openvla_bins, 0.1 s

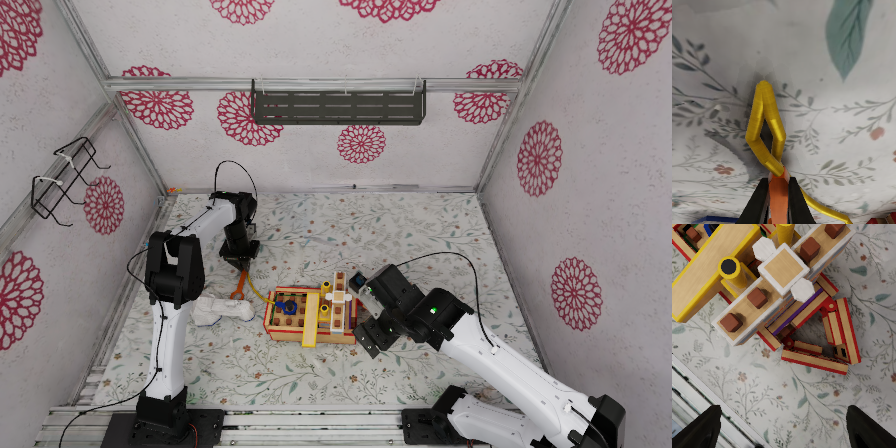R 84 220 746, -29 33 90, 72 -54 43, 91. L -274 132 1019, -1 75 66, 100 7 -6, 14. Camera 890, -1 -63 -77

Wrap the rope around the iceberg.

128 128 128 128 128 128 254 128 128 128 128 128 128 0
